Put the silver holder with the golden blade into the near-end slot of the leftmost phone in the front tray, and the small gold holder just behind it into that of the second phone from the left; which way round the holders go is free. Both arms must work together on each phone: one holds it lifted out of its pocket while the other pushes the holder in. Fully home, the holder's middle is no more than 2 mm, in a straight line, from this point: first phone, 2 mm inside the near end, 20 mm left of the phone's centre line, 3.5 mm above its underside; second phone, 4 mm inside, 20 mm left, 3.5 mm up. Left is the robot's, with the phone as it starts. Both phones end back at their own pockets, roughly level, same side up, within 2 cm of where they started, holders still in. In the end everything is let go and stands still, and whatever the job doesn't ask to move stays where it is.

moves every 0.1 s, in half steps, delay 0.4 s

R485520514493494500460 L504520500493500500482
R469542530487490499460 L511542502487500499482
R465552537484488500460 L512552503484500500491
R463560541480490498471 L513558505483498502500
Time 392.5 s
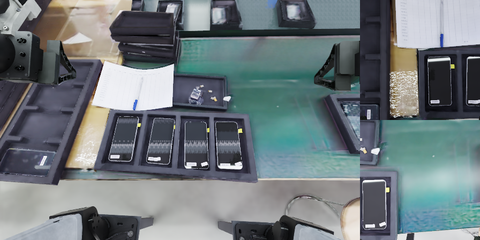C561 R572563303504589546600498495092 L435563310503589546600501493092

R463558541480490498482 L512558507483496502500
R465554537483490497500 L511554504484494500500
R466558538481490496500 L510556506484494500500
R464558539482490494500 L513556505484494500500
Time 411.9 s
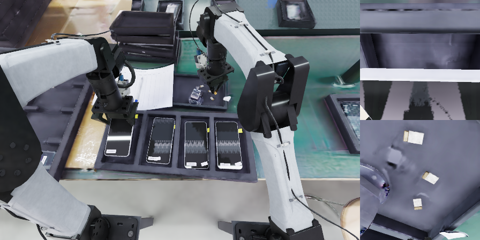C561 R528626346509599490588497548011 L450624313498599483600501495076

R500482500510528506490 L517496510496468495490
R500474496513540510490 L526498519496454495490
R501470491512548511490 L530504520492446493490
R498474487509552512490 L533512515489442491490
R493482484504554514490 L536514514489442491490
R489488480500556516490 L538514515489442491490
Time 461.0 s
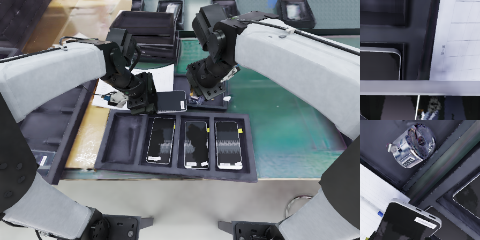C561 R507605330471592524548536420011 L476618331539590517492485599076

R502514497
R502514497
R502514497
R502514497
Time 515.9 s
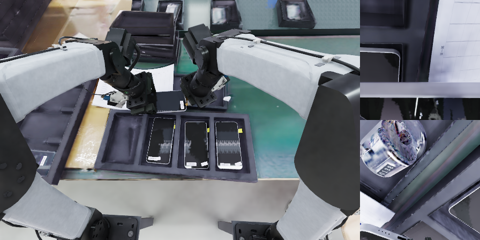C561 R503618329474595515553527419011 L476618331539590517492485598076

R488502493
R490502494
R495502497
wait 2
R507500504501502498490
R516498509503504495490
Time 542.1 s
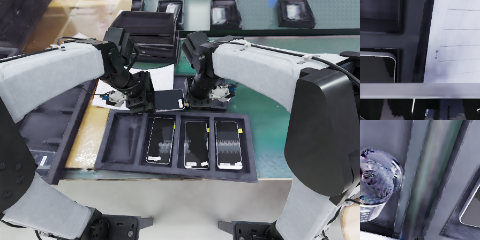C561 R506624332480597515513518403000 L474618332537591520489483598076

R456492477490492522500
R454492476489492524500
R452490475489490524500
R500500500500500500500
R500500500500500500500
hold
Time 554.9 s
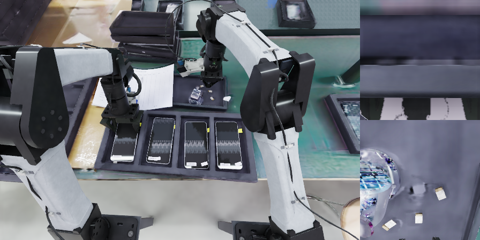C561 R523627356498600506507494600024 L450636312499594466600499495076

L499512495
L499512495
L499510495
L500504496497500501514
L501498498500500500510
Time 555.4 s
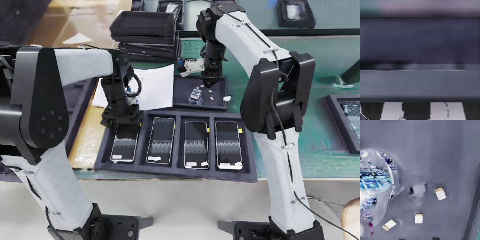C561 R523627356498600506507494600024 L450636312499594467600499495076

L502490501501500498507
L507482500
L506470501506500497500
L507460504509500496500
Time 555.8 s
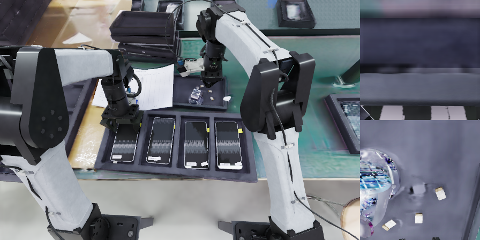C561 R523627356498600506507494600024 L449636312498594467600501495085

L507446504514500496500
L508438507516500496500
L528438488515500495489
L549444468512502495489
L553454461507500495494
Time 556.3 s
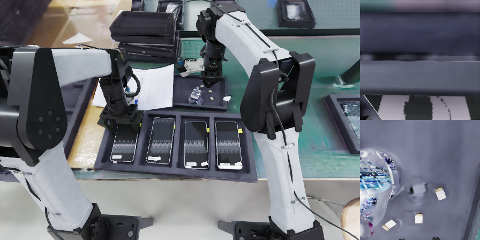C561 R523627356498600506507494600024 L449634312498595468600501495085

L557462457508498493500
L559470453508496493500
L557472457510496494500
L564476458510494494500
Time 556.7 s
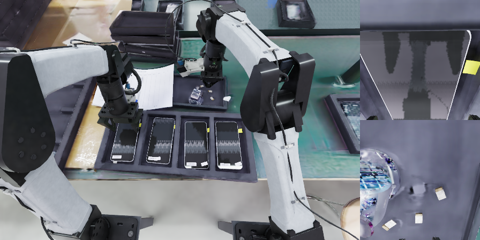C561 R523627356498600506507494600024 L455628308498596473600500491075

L562480457511492493500
L560482456510494494500
L543482474508492493500
L537482480507492495500
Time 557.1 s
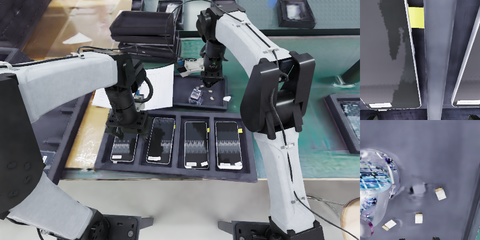C561 R523627356498600506507494600024 L463626300499597475599499489075

L533486482507492495500
L534484481507494495500
L531484483506494494500
L526484487506492494500
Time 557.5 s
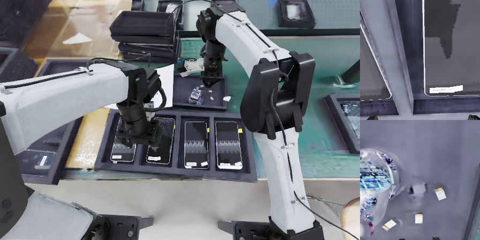C561 R523627356498600506507494600024 L470625293500597477599498488075

L522484490506494494500
L521484491506494494500
L521484491507494495500
L521484491506496494500
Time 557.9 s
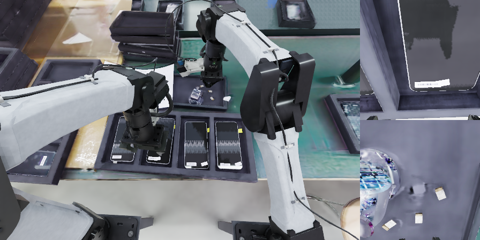C561 R523627356498600506507494600024 L474625290500598478599497488075

L520484493506496494500
L514484499506494494500
L511484502505494496500
L508484502505496496500
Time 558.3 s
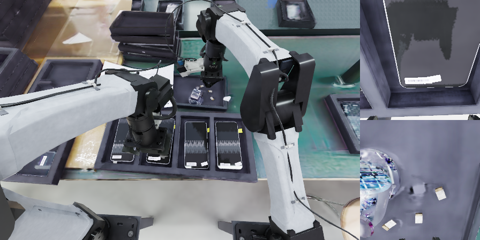C561 R523627356498600506507494600024 L476625288500598479599497488075

L508484502505496496500
L508484502505496496500
L508488502505496496500
L506492501
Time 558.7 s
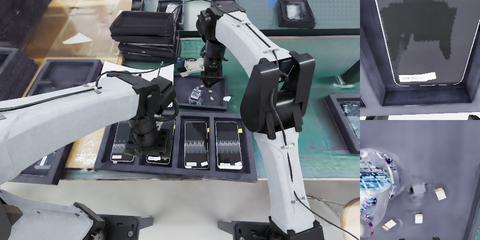C561 R523627356498600506507494600024 L477625287501598480599497489075

L503496502
L502498501
hold
hold
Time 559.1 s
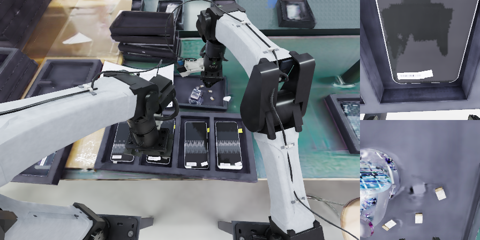C561 R523627356498600506507494600024 L478624287503598482599495490075

hold
R503506499497502501500 L502504504
R504514498 L502510504497500501500
R505516499496502500500 L502512504
R507524495494504499500 L502518504
R509532496492504498500 L503526506495500504500
R512538495491506499500 L501530505493498505500
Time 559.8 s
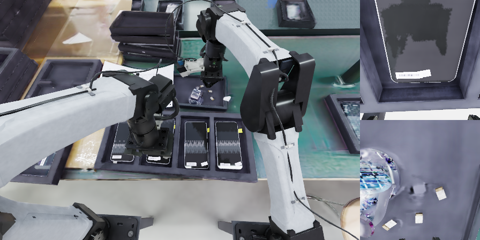C561 R523627356498600506507495600024 L478624287504598482599495491075

R515546495489506498500 L502532504492498507500
R515552495488506497500 L501532503492498507500
R511560493486506496500 L499532502492500507500
R508564493486506496500 L497532501492500507500
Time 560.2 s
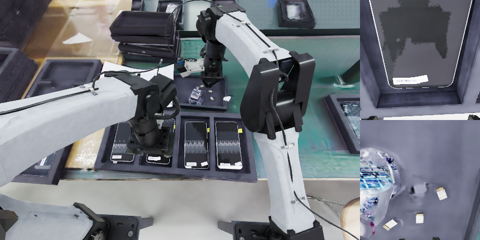C561 R523627356498600505507495600024 L479626289504598482599495491075

R507562495488504497500 L498532499490500506500
R508554498491504499500 L497532498490500506500
R505550499491504499500 L497532498490500506500
R507556495489504498500 L497528498492500507507
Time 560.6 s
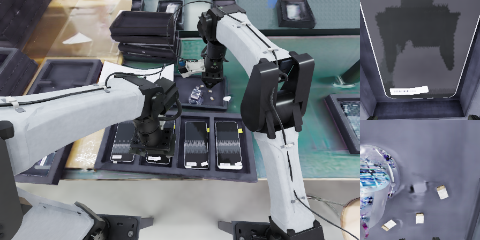C561 R524629356499600503508497600024 L479629289502598480600496492075

R508562491488504497500 L497526498493500505507
R507556492488504497500 L498520499495500504500
R508552491489504498500 L497518498495500504508
R507548492489504498500 L497520498493500505508
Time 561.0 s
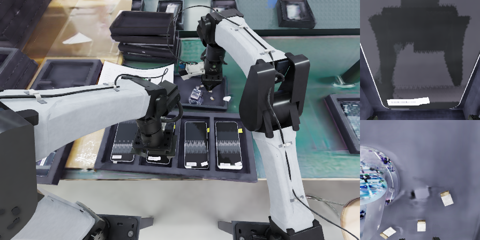C561 R525631356499600502508498600024 L479632289500597477600498492077

R507544492489504498500 L500524496492500502505
R507542492489504498500 L505526496490500501500
R507542495492504498500 L506524497491500499500
R506532497494504499500 L506524497491500499500
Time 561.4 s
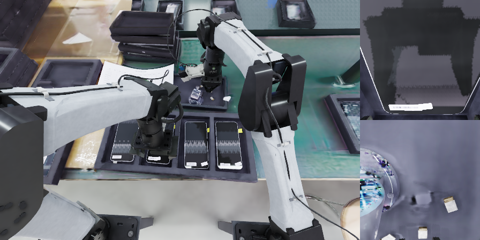C561 R525633356500600501508499600024 L478633289498597477600500491087

R504514498 L509522496492500498492
R504510498 L509524496492498498492
R503512499 L507522495491500499500
R503512499 L504518493491500499500
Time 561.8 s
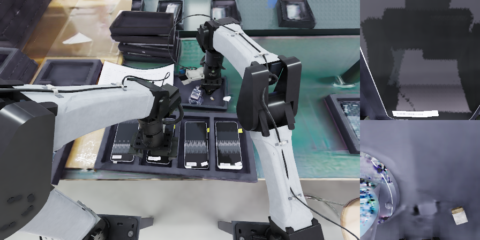C561 R525637355500600498509501600024 L477635289496597476600502491088

R503510499 L503518495491500499500
R504510498 L505518496491500499500
R504510498 L505518496491500499500
R502510497 L505516496492500498500
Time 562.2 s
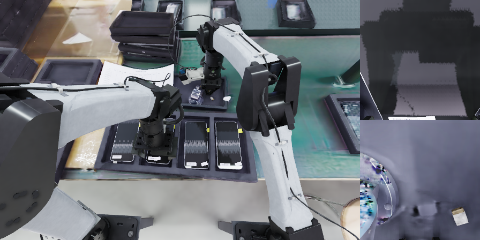C561 R525637355500600498510501600024 L478636289497597475600501492080

R502510497 L505516496494500499500
R503510495 L506516494494500499500
R502510497 L505512496494500499500
R502510497 L506512494494500499500
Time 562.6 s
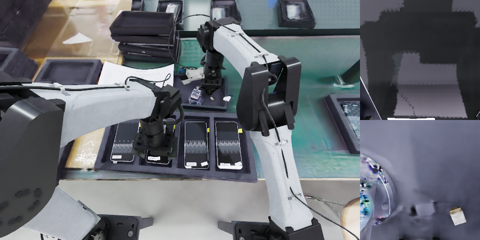C561 R525637355500600499510501599024 L478636289496597475600502492080

R503510495498500499484 L505502507497498498500
R502510497498500499484 L504494521499498497500
R502510489496498500486 L505494531499496497500
R499510486494498499493 L508494537500496496500
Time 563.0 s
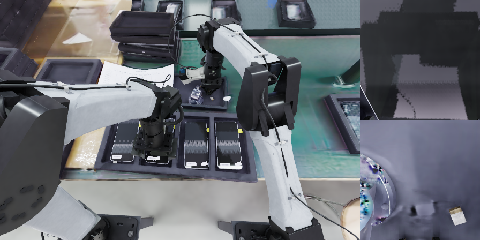C561 R525637355500600499510501599024 L478637289496596474600502492080

R501510487494498499494 L508494542
R499510486494498499494 L508494542500498496500
R498510487494498499494 L506494541
R500510488494498499494 L506494541
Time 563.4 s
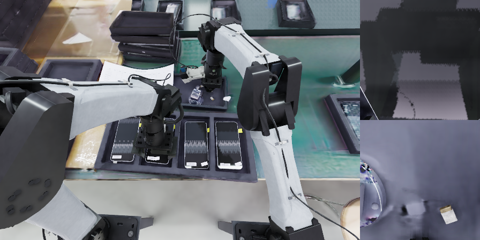C561 R525637357499600501511499599007 L478637291496596472600502494080

R498510487494498499494 L507496539
R500510488 L505496540
R500510488 L506496541
R500508488 L507496543
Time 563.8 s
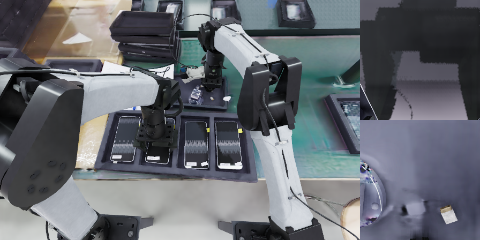C561 R525637357499600501511499599007 L479636296497596471600502496080

R500510488 L505496542
R500510488 L506496541
R500510488 L505496540
R500510488 L505496535
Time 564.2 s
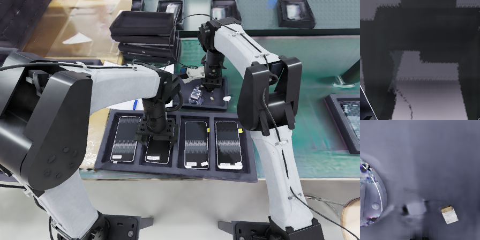C561 R525637357499600500511500599007 L479636301497596471600502496080

R500510488 L505496531
R500510488 L505496531
R500510488 L505496531
R500510488 L505498528
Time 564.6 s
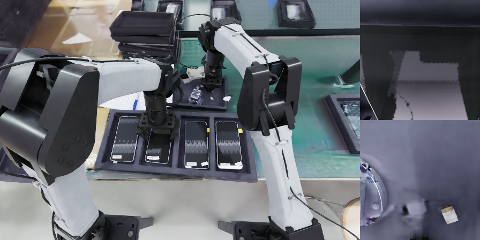C561 R525637357499600500511500599007 L479636305497596471600502496080

R500510488 L505498524
R500508488 L504500516499502497480
R500510488 L502504513499502497480
R500510488 L501504510501502498484
